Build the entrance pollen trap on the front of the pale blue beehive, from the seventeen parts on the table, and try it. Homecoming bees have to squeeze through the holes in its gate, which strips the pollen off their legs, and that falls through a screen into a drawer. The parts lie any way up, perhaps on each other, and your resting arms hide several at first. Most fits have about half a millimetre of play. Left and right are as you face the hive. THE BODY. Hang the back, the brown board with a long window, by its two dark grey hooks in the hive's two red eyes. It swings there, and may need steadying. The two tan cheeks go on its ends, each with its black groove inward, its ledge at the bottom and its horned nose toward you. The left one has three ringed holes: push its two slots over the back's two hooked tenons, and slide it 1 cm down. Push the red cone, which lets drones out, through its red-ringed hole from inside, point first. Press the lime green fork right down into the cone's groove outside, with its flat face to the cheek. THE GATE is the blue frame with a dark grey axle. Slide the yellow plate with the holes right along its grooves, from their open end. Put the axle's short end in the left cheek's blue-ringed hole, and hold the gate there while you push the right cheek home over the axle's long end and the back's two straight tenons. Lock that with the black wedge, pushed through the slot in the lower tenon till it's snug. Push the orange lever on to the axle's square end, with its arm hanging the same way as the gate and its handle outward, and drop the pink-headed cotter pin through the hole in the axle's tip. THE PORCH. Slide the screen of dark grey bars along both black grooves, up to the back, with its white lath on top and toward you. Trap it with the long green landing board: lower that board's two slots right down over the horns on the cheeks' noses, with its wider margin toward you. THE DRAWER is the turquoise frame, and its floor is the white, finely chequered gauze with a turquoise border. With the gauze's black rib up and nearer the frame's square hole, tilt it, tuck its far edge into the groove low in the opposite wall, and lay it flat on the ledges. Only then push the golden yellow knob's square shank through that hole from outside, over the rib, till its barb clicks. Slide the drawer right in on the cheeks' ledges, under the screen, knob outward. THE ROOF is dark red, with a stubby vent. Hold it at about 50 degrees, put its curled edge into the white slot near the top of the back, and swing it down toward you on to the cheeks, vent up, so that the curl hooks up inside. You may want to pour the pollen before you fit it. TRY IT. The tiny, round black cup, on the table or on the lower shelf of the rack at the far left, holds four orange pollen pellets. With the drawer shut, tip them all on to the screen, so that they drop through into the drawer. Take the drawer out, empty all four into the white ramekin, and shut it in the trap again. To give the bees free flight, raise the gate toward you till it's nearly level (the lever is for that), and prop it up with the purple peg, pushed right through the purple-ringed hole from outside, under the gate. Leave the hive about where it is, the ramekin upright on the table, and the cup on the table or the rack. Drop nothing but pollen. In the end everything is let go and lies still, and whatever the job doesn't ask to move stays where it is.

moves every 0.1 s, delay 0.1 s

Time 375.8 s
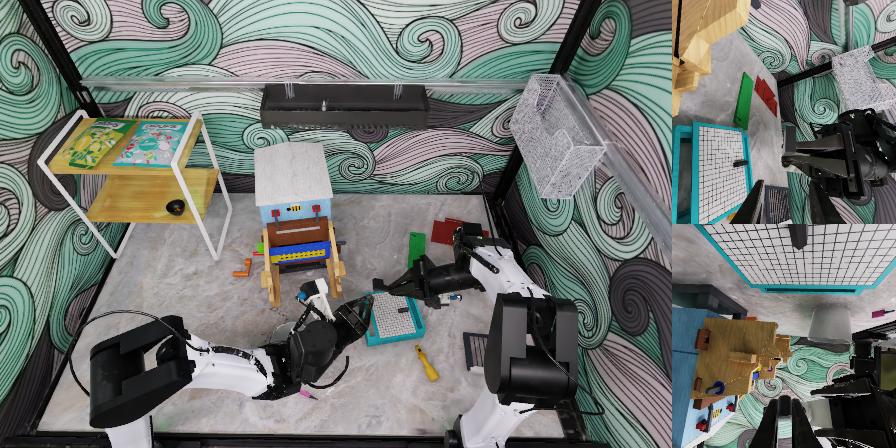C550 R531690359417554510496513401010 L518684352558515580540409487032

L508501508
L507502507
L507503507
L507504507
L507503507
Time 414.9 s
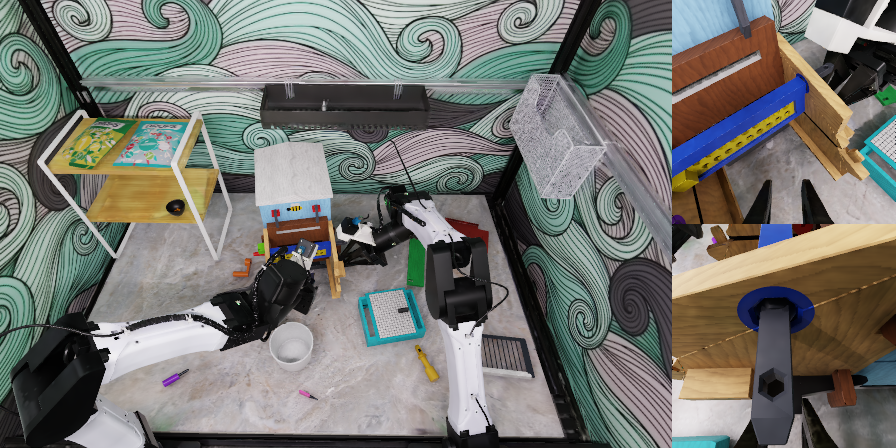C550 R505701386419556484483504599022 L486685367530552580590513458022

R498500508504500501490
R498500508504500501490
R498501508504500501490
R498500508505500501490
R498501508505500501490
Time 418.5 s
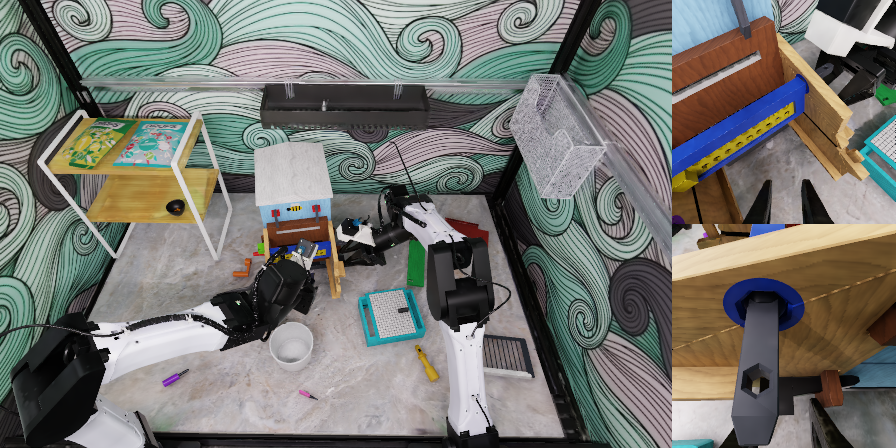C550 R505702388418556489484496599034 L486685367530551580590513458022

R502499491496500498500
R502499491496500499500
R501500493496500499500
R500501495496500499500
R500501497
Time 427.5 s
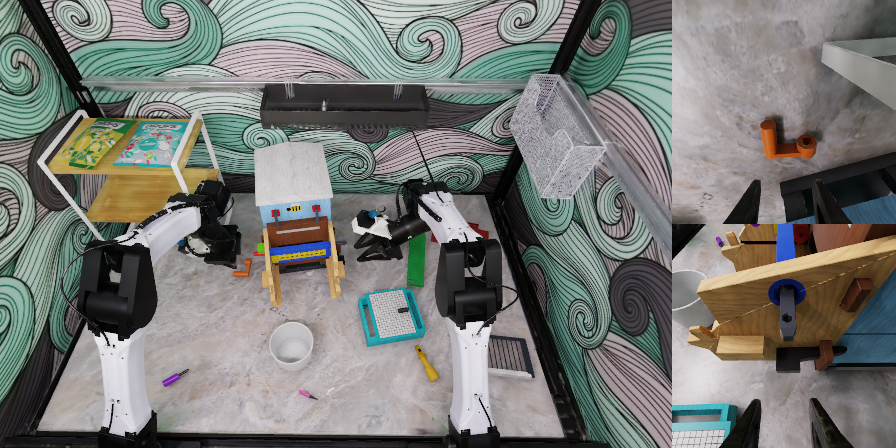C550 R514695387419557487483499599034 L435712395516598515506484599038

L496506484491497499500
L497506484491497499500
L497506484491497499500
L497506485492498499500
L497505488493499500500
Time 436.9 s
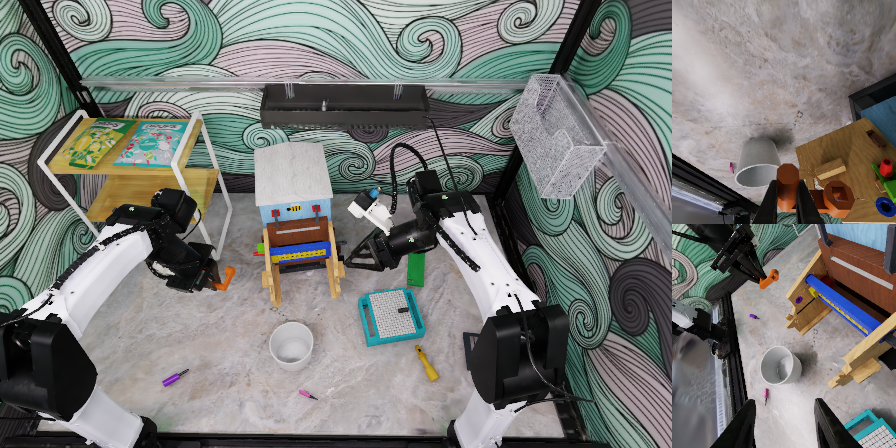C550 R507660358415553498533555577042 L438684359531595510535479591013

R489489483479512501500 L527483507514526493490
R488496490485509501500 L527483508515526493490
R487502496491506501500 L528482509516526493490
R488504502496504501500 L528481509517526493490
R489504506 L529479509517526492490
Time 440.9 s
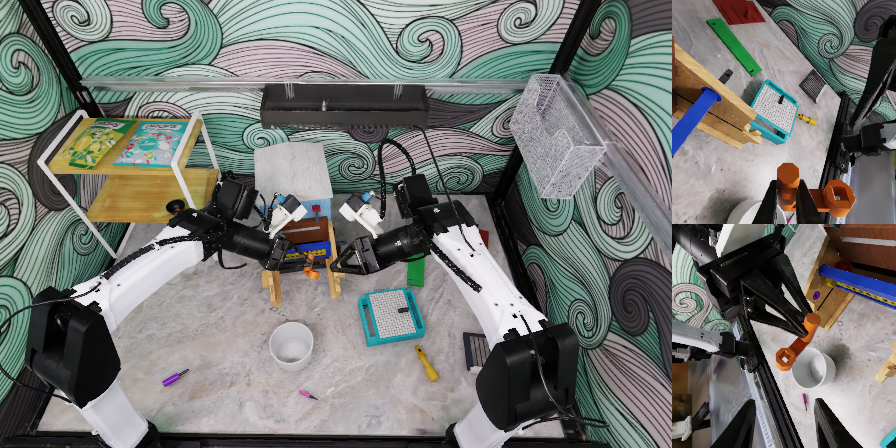C550 R501659353415552498540568561042 L488668363585553503538442428013

L505498502503503496490
L503498501502502498490
L501498501
L500499500
hold
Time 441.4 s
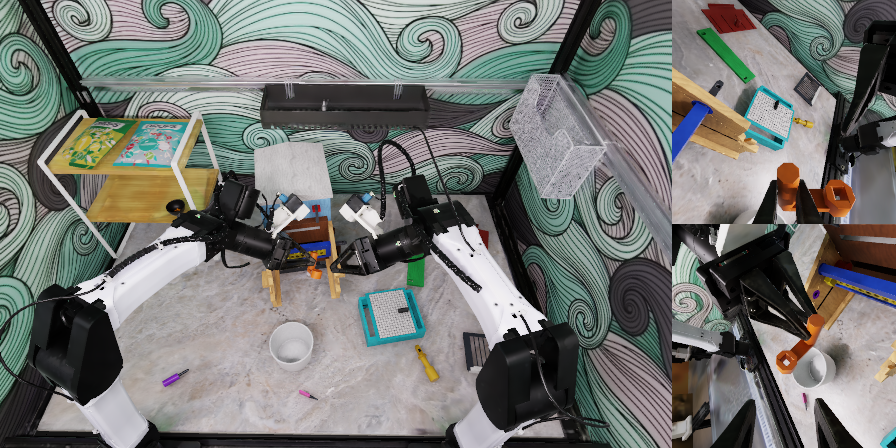C550 R501659353415552498540569561042 L490668363587550502534443425013

hold
R498501501
R496503501
R493505501
R490507502
R489506502
R489504504
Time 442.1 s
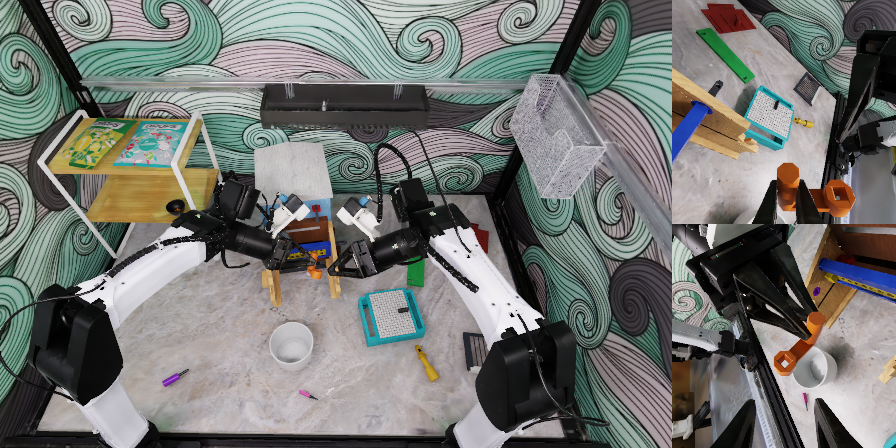C550 R500662352415552496540569560042 L490668363587550502534443425013

R490503504
R490502504
R490503504
R490502504
R489502504
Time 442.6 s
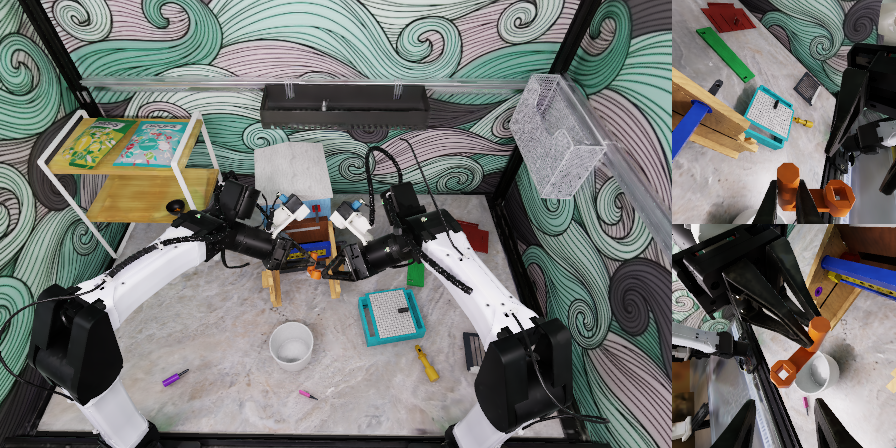C550 R496664352415552496540569560042 L490668363587550501534443425013

R489503504
R489503504
R490503505
R491502505
R492502505
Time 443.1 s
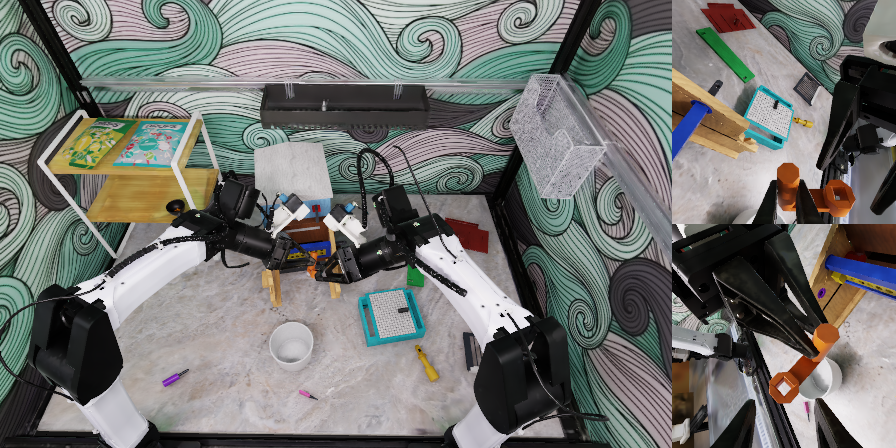C550 R493665352415552497540569560042 L490668363587550501534443425013

R494501505
R495500504
R496500504
R496500504
R497501504
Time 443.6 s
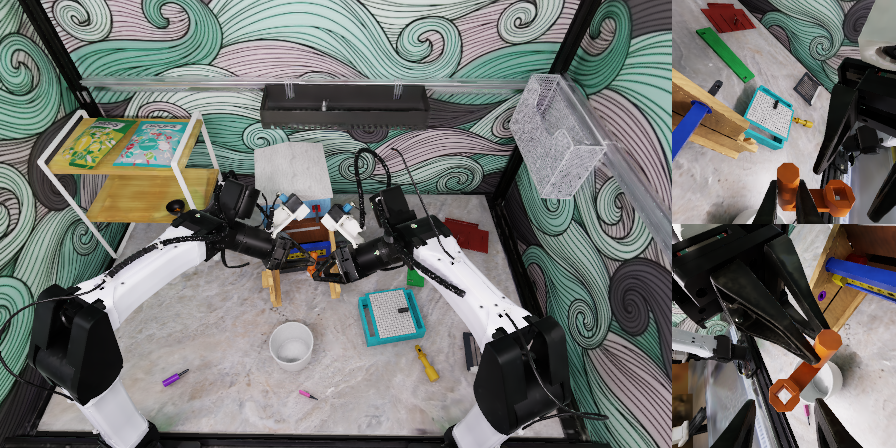C550 R493665352415552497540569560042 L490668363587550501534443425013

R497500503
R498500502
hold
hold
hold
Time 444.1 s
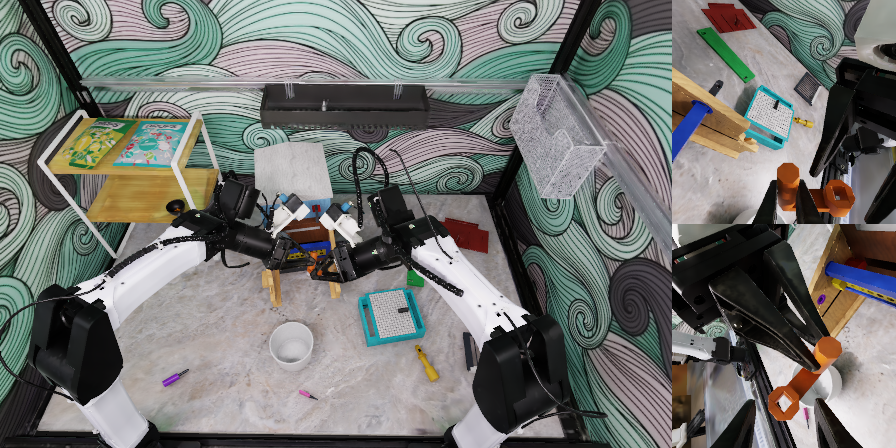C550 R492666353415552498540568561042 L490668363587550502534443425013

hold
R501500500500500500460
R501500500500500500460
R501500500500500500479
R501500500500500500481
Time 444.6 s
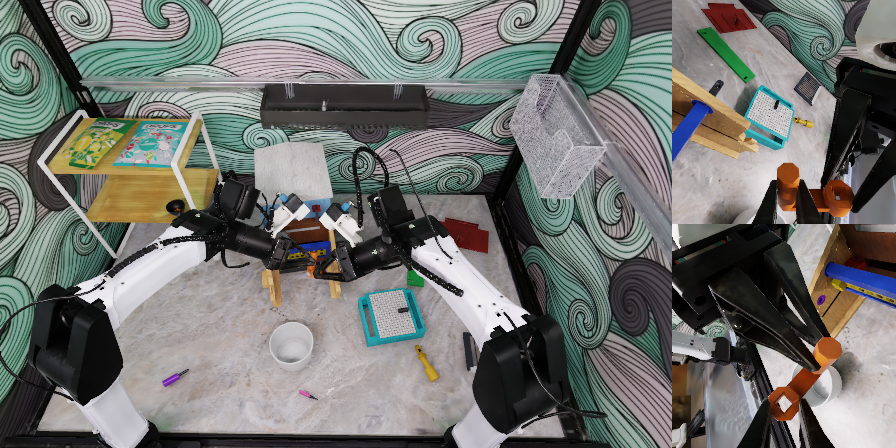C550 R492666353415552498540568561019 L490668363587550502534443425013

R501500500500500500481
R501500500500500500481
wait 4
L500500500500500500514
L500500500500500500513
L500500500500500500512
hold
hold
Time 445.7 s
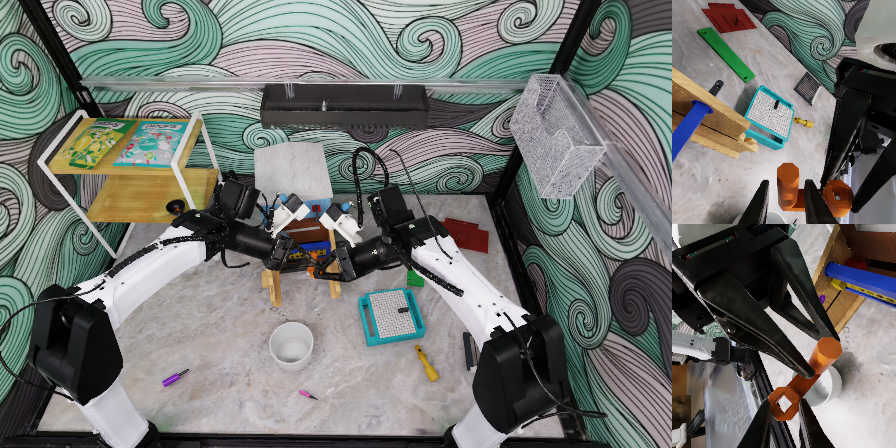C550 R492666353415552498540568561019 L490668363587550502534443425026

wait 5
L497498500
L494497500
L487493500
L484491499
L481489499
L482488497
L488489494
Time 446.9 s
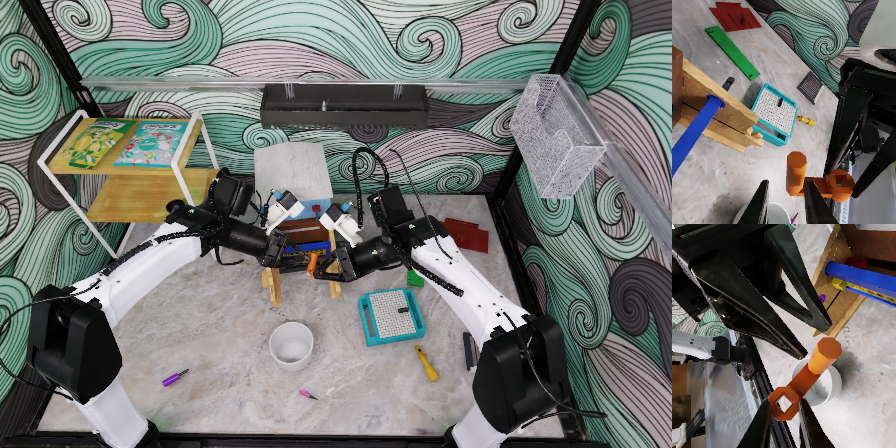C550 R492666353415552498540568561020 L485667365585552503537443427026

L490488493501503498500
L491486493502503497500
L490485494502502497500
L489485494502502497500
L489485494501502497500
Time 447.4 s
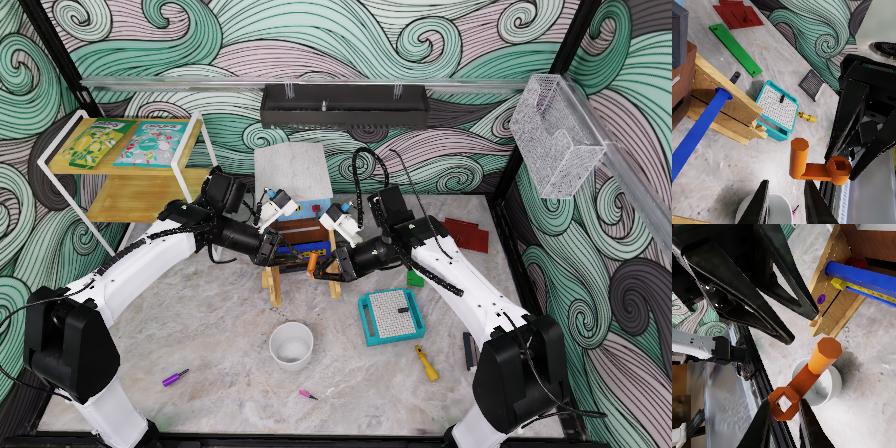C550 R492666353415552498540568561020 L482666364585553502537443427026

L491486494501502497500
L494489494501502497500
L496490493501502497500
L497490494502502497500
L497490494502502497500
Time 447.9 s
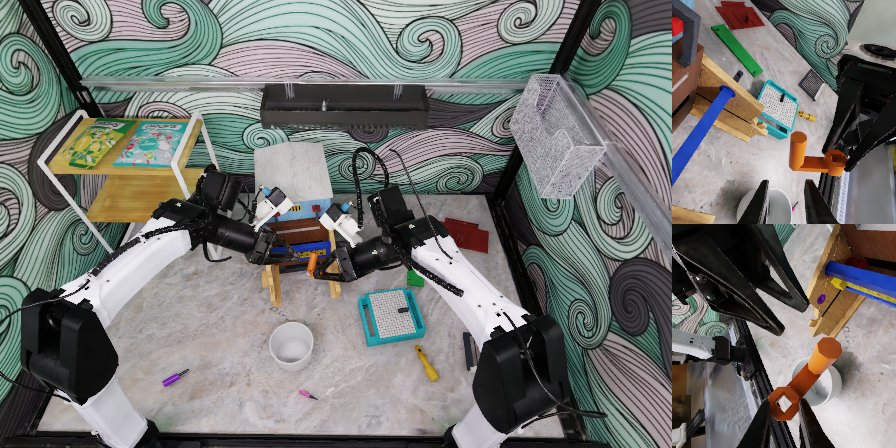C550 R492666353415552498540568561020 L481665364585552503537443427026

L497491494502502497500
L497493495501502497500
L498497497
L499502498
L500504499
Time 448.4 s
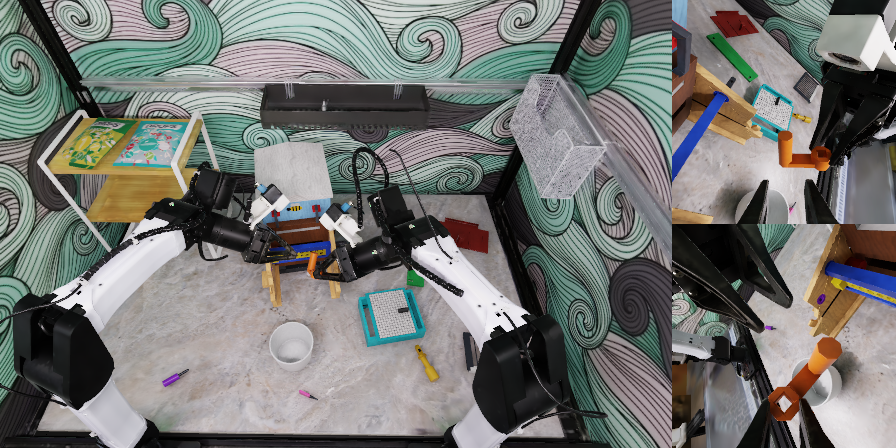C550 R492666353415552498540568561020 L480661363587549502534444425026

L500504499
L500504500
L500504500
L500504500
L500504500
L500503500
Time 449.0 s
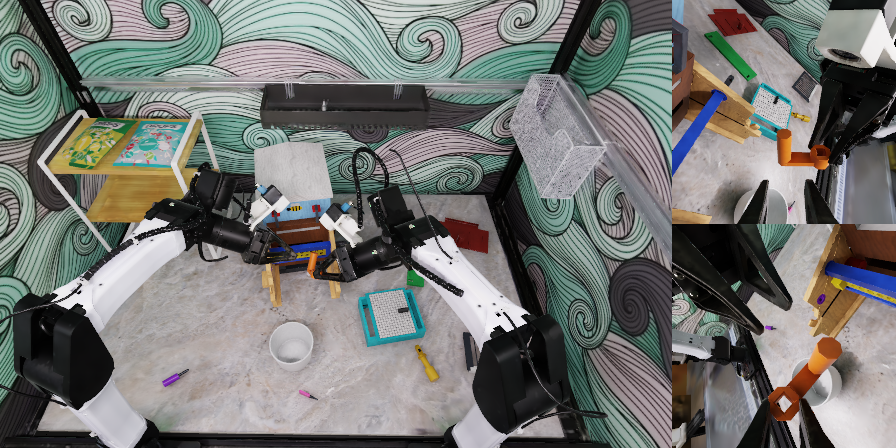C550 R492666353415552498540568561020 L480662363587550501534443425026

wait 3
R504498506500504501490
R509495512499508501490
R518490522499515502490
R526483532500521502490
R521484526502518502490
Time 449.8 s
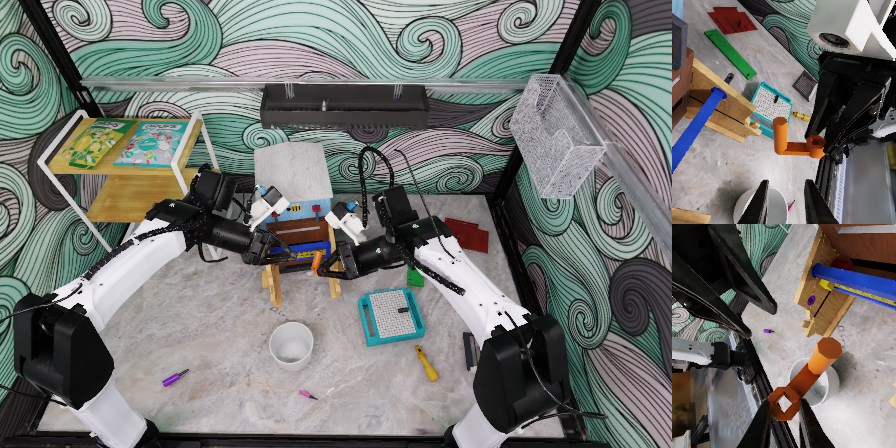C550 R496666357415552504546571554020 L480662363587550501534443425026

R523481526503519502490
R525480528502521503490
R521482524502518502490
R526480528503520503490
R528479528503522504490
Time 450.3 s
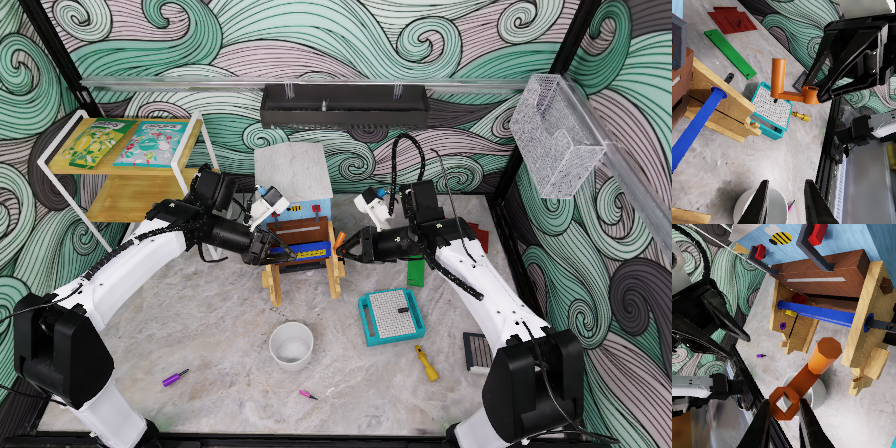C550 R504662366416550522554573542020 L480662362587550501534443425026

R524481523503518503490
R523482524500519504490
R520484523498519505490
R516493523493520506490
R512499522489520507490
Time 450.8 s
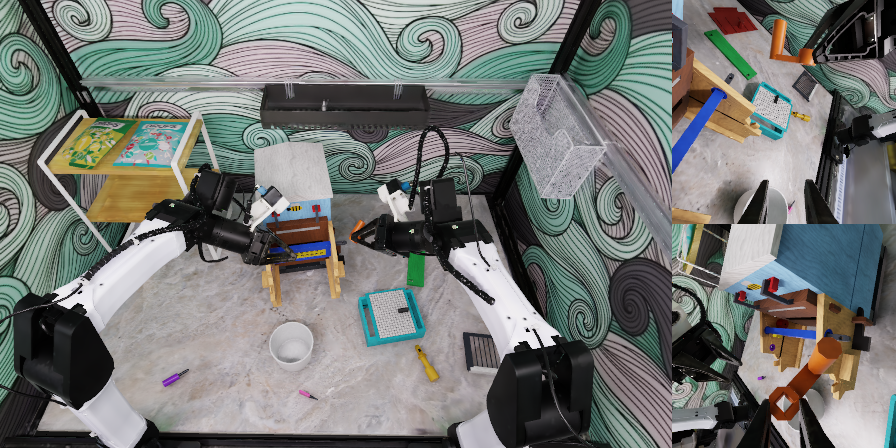C550 R512660373421548537558578522020 L480662363587550501534443425026

R507505519486519507490
R505508520484519508490
R504513521482519508490
R503517521481519508490
R503518521481519507490
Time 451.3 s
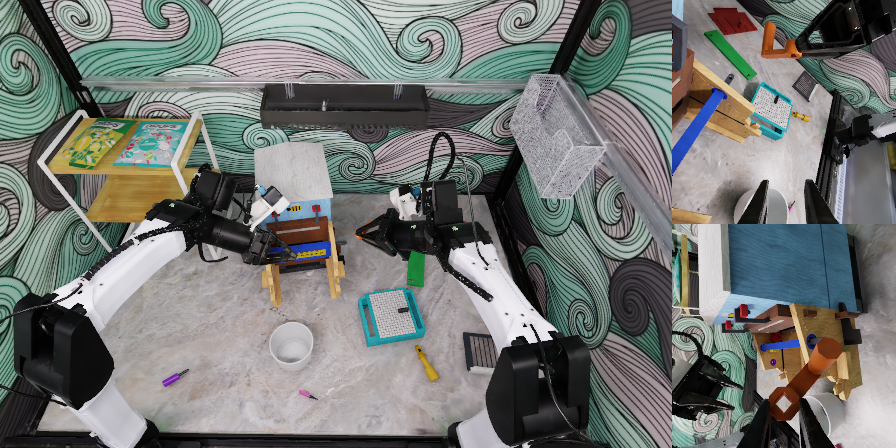C550 R514665377424551540552585491020 L480662363587550502534443425026

R504517520482519507490
R504515520483519507490
R504516519484519507490
R503516519484519507490
R503516518484519507490
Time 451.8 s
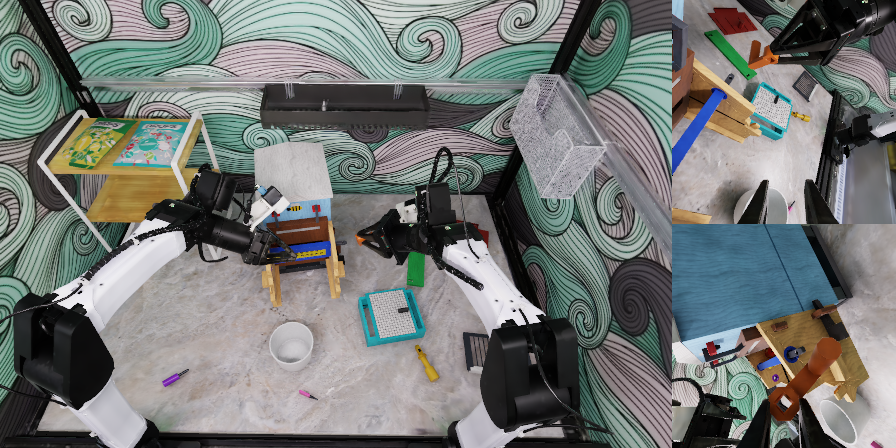C550 R514671380427555542542583464020 L480662363587550502534443425026

R502516518485519507490
R502516517485519507490
R501517517485518507490
R501516517486518507490
R501511515491514505490
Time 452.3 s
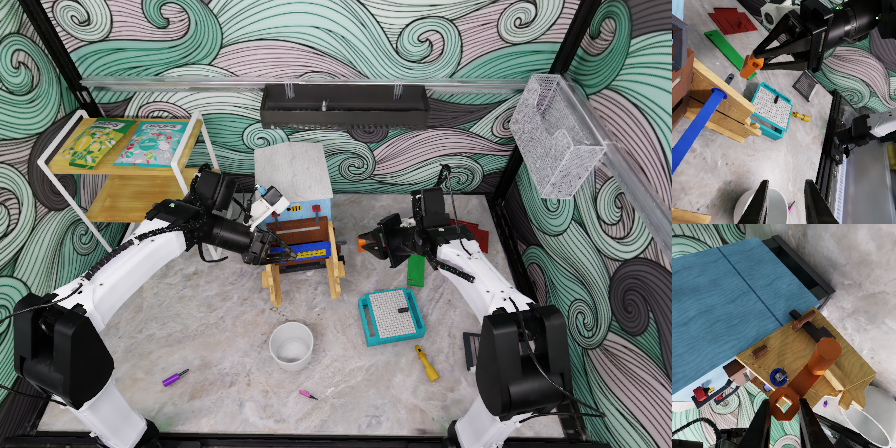C550 R515679384431559543524574437020 L480662363587550502534443425026

R500509513492513504490
R499508513493512504490
R499507512495511503490
R497506510497508502490
R494503509499506500490
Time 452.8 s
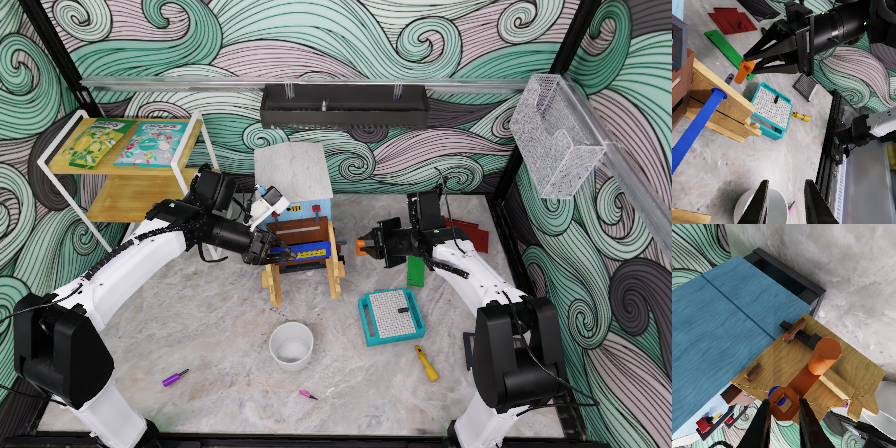C550 R515682385433560543514568428020 L480662363587550502534443425026

R492500509501505500490
R492500508502504499490
R493499509503504499490
R496499509503504499490
R499499509503504499490
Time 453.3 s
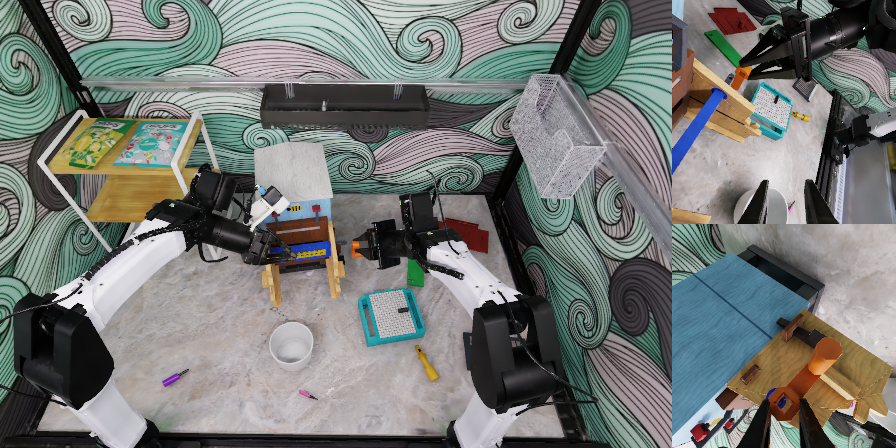C550 R511682385433560543513567427020 L480662363587550502534443425026

R501500509503503499490
R501500509503503499490
R501499509503503499490
R501499509503503499490
R500500507502502499490
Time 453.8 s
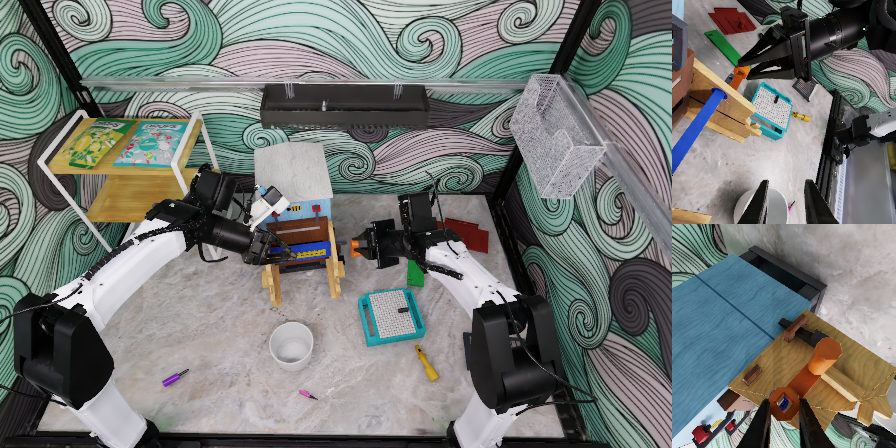C550 R512682386434560545511567427020 L480662363587550502534443425026

R500500505
R499500503
R499498502
R499497501
R499497501
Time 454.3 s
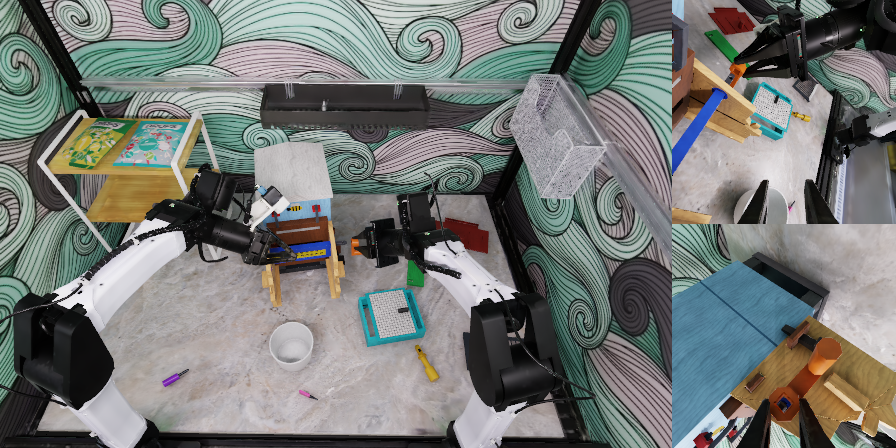C550 R512683387435560546511568427020 L480662363587550502534443425026

R500497501
R500497501
R500497501
R500497501
R500498500
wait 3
R499500499
R498500499501500500490
R497500499
R496500499
R496500499502500501490
R496500499
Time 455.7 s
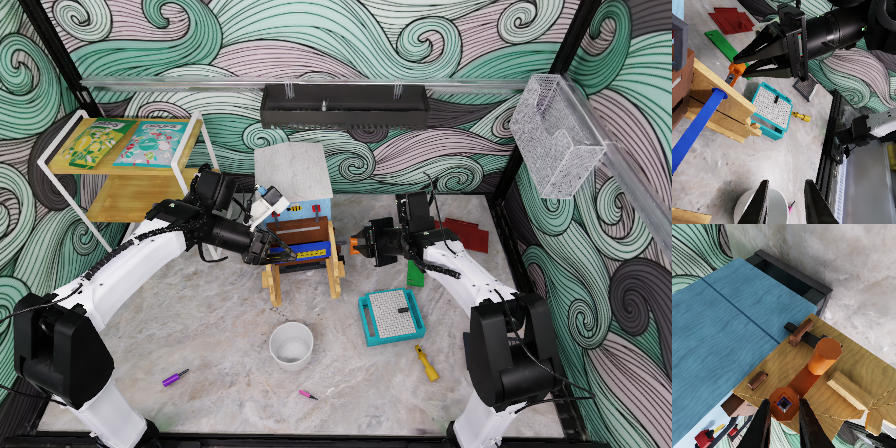C550 R510682387434559547511569428020 L480662363587550502534443425026

R497500499
R497502498
R497503497
R497503497501501500490
R497504497
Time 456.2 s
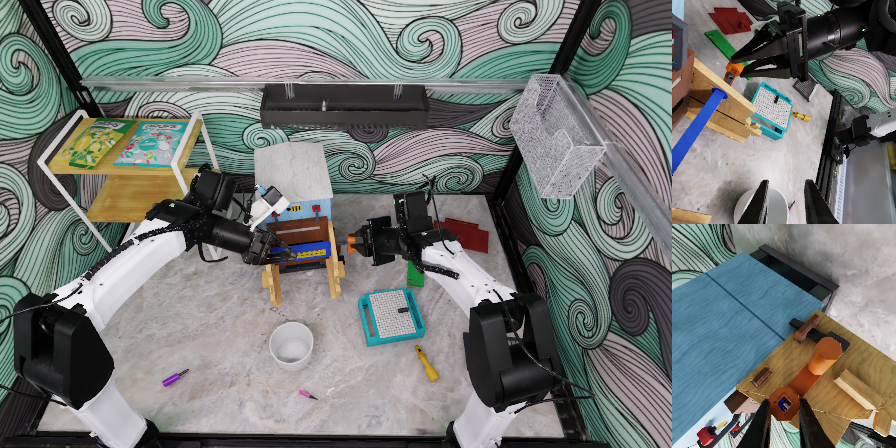C550 R509681387434558547511570429020 L480662363587550502534443425026

R498504497
R499503497
R499502498
R499502498
R499501498
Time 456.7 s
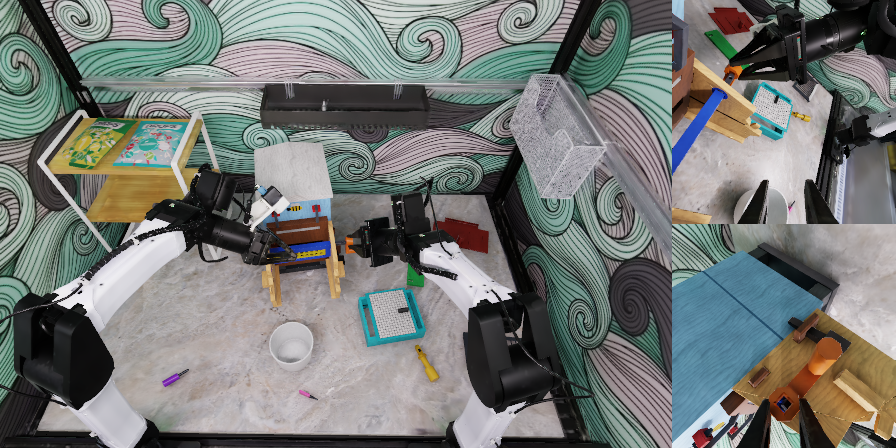C550 R508681387434558547511570429020 L480662363587550502534443425026

R499501498
R500501498
R500501498
R500499498
R501498499
R500498499
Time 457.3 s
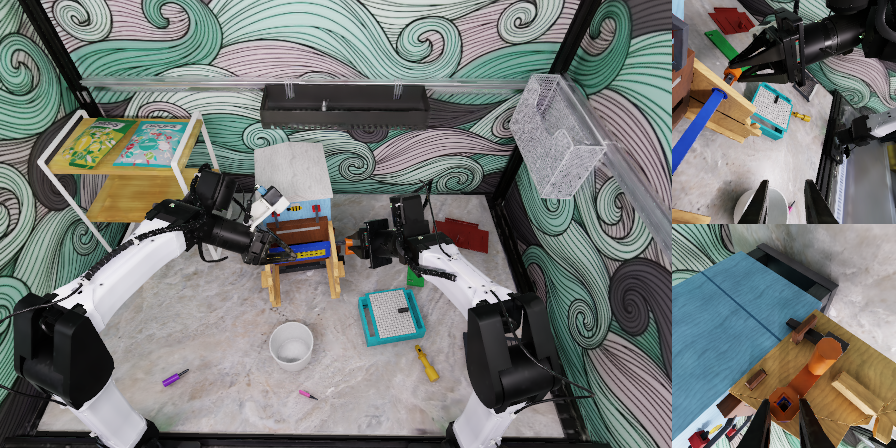C550 R508682387434558548511570430020 L480662363587550502534443425026

R500498499
R500498499
R501498499
R501499499
hold
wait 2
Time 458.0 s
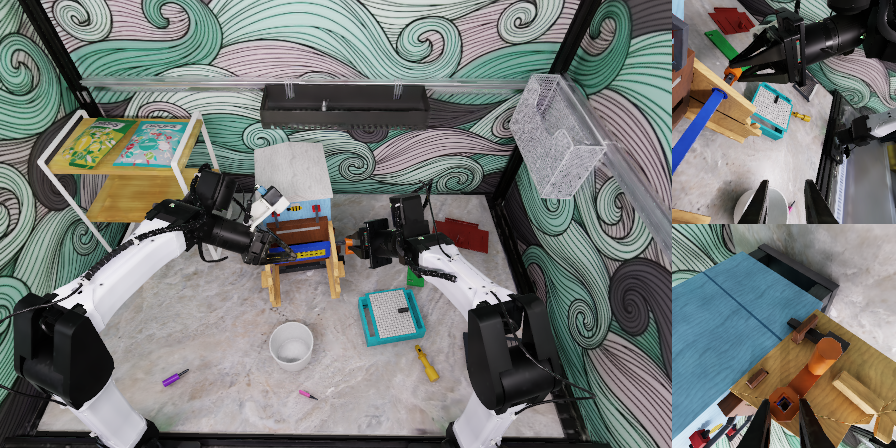C550 R508682387434558548511571430020 L480662363587550502534443425026

R499500499
R499500498
R498500498
R497500498
R497501499
R497501499
R497501500
R496501500
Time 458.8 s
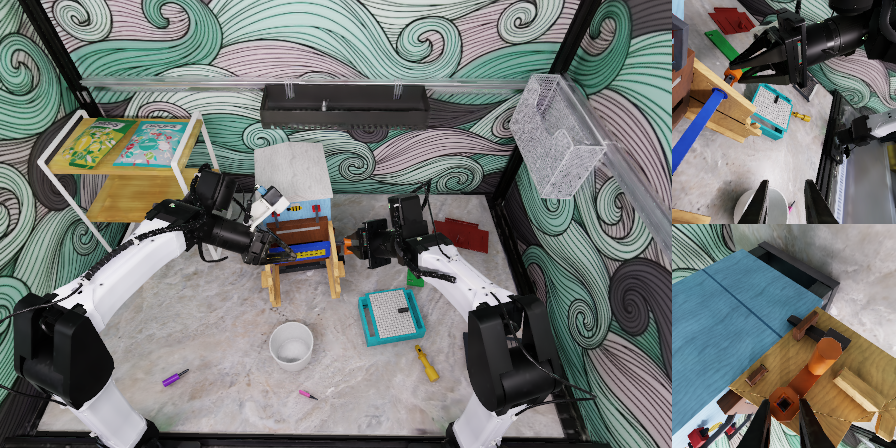C550 R507682386434558548511571430020 L480662363587550502534443425026

R495501499
R494501499
R495501500
R497500501
R498500501
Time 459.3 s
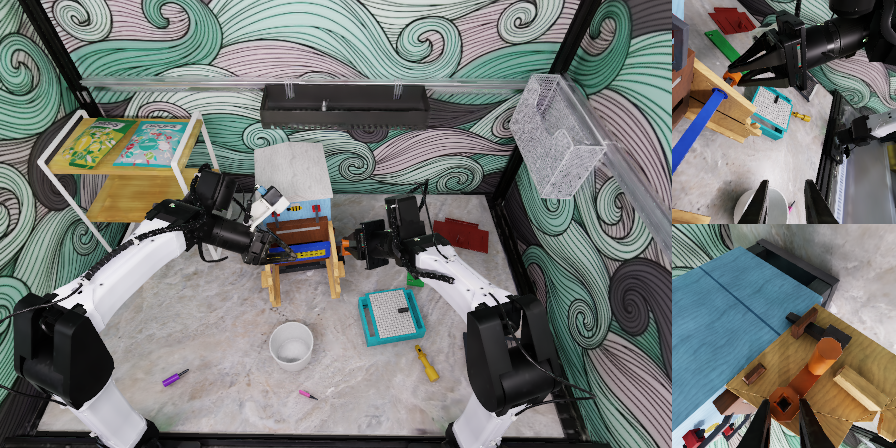C550 R506682386435558548511570430020 L480662363587550502534443425026

R498500501
R498500501
R498500501
R498500501
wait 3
R498500501
R496500500
R495500500
R495500500
R494500500
R494500500
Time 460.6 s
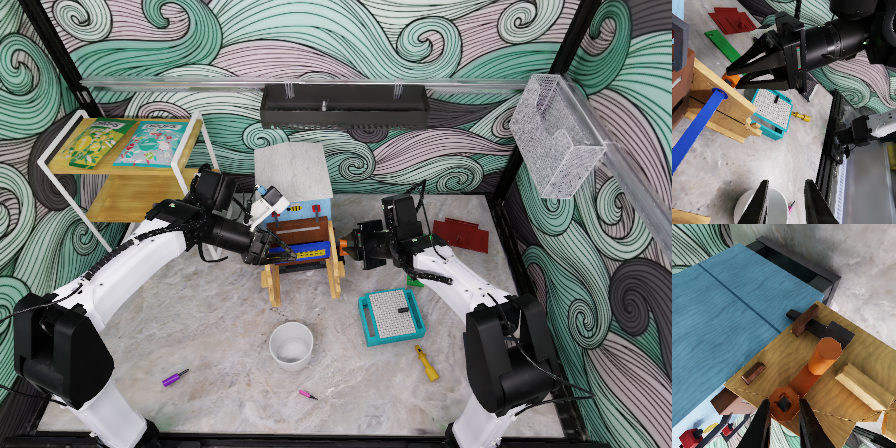C550 R505682385435558548511570430020 L480662363587550502534443425026

R494500500
R494500500
R492500500
R491500500
R492500500
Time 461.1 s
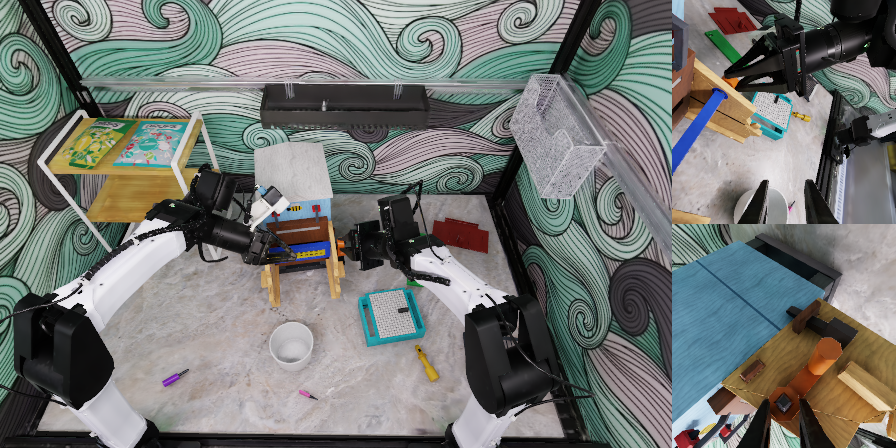C550 R503682385435558549511570430020 L480662363587550502534443425026

R495500501
R497501502
R497501502
R497501502
R497500502
R498500501
R498500501
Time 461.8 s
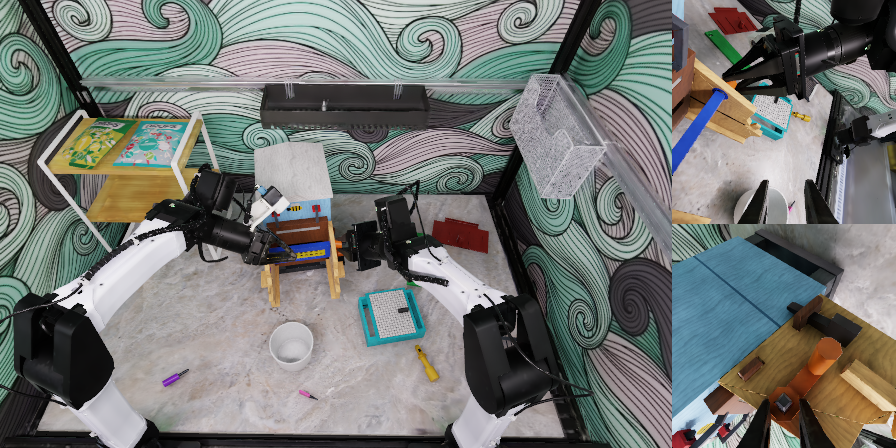C550 R502682385435558549511570430020 L480662363587550502534443425026

R498500501
hold
hold
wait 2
R499500500500500501514
R499499500500500501507
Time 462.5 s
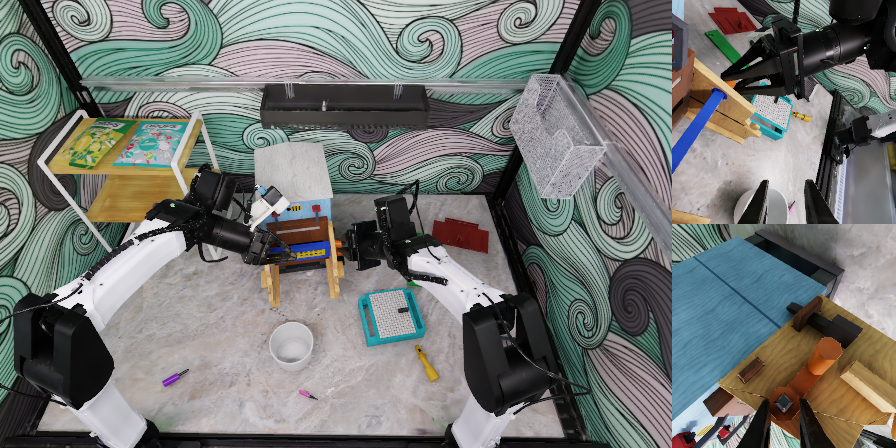C550 R502682385435558549511570430020 L480662363587550502534443425026

R499499500500500501505
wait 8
R503499497
R506496496
R513490490
R520484485
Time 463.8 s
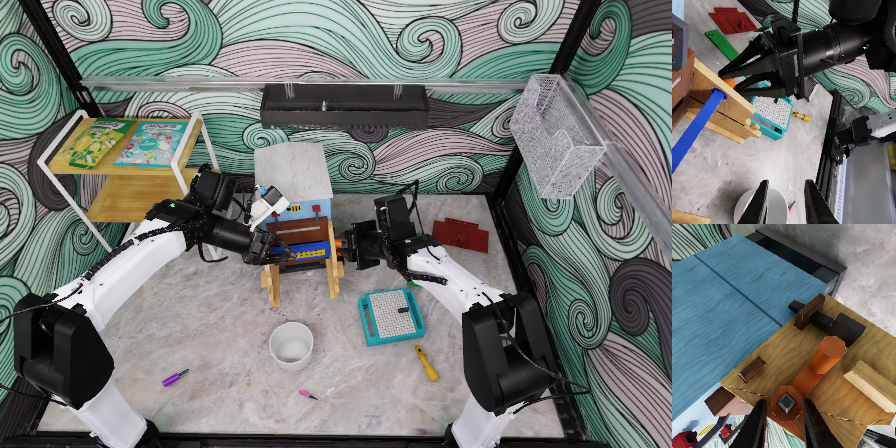C550 R501682385434558548510570430026 L480662363587550502534443425026

R524481481
R526482481
R521493486499501497500
R515503489497500496500
R511509492497500496500
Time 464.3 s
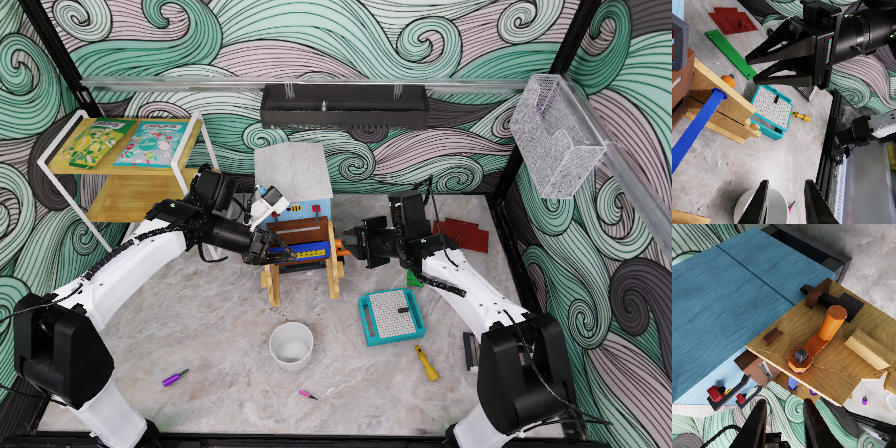C550 R505673381432555549509572432026 L480662363587550502534443425026

R511508493497501497500
R511506495498502497500
R511506496498502497500
R509504496499502497500
R506501498
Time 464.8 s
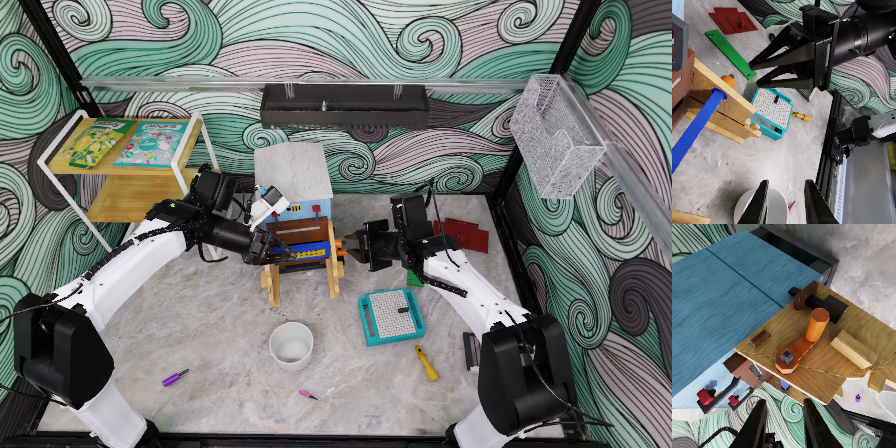C550 R507675380433557547511570430026 L480662363587550502534443425026

R504499499
R502500501
R502501501
R501502501
hold
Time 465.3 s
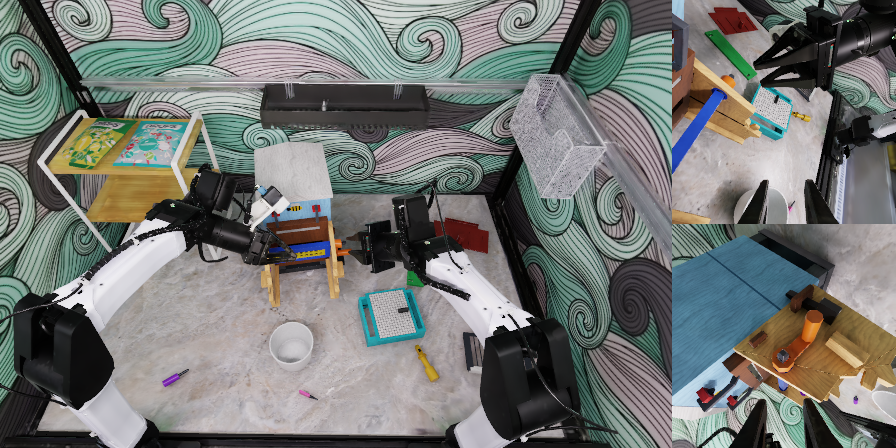C550 R508675379434558548511570430026 L480662363587550502534443425026

hold
hold
hold
L504507495501501504500
L508514490502503508500
L511524481503505514500
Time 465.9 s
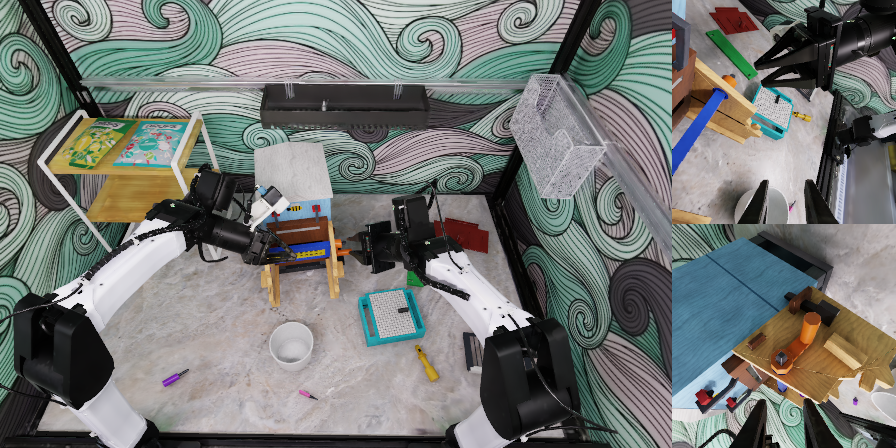C550 R508676379434558548511570430026 L481663362586551502535444425026

L513533473504507518500
L508531477504506517500
L503532477505506519500
L501531476507507520500
L499525481506506516500
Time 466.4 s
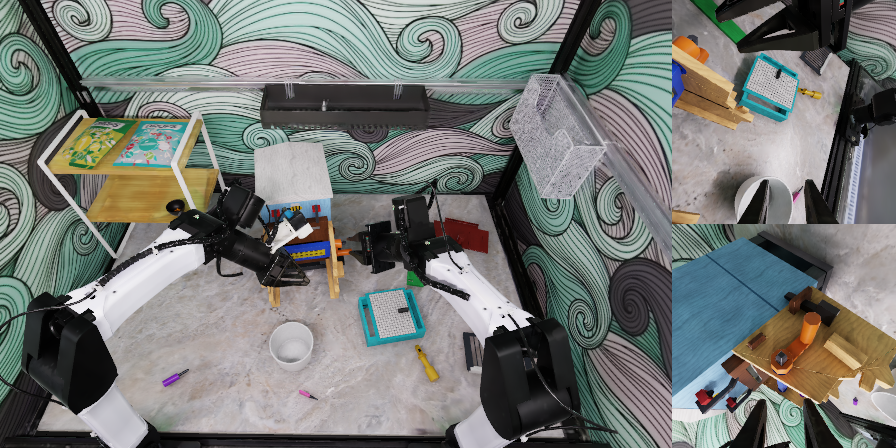C550 R508676379434558548511570430026 L486674353574567497538455419026

L497525477507508518500
L495525476509509519500
L493528471510512522500
L491528467510513524500
L487524470511514523500
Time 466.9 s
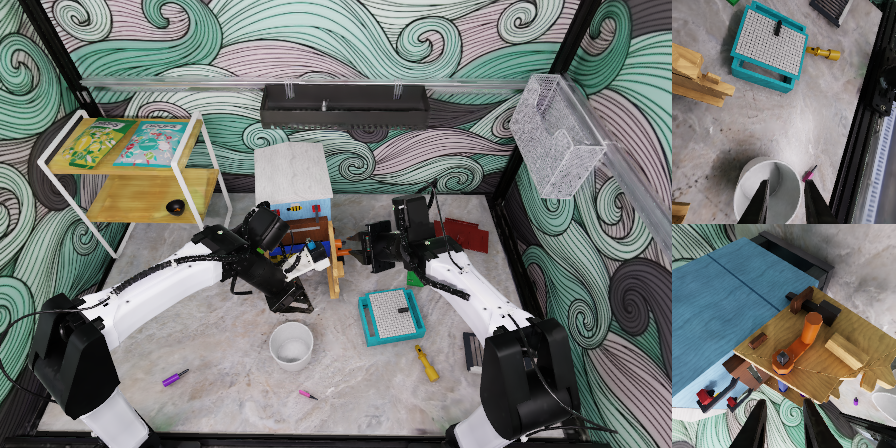C550 R508675379434558548511571430026 L488685342556583494534470411026

L483522473512514523500
L479520475513514523500
L478516476513515523500
L477512478513516522500
L476510480514516521500
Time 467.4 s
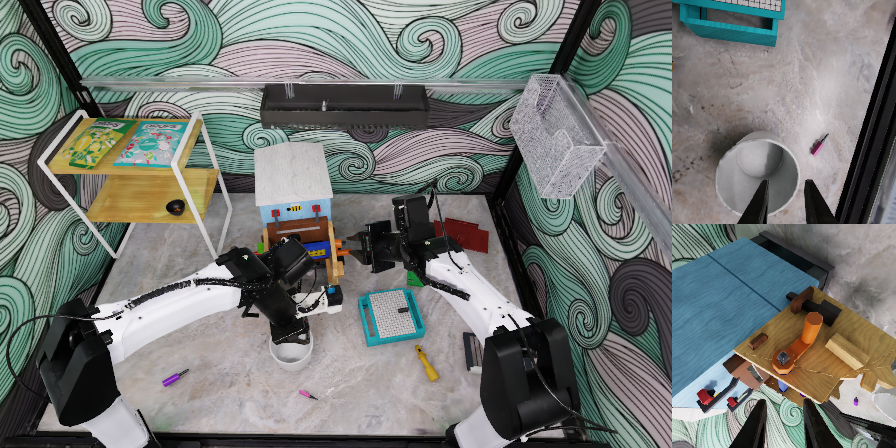C550 R508675379434558548511571430026 L486694331531595496520489403026

L474508482514516521500
L473506484513516520500
L477501490510512516500
L478501492509510514500
L479500493509510513500
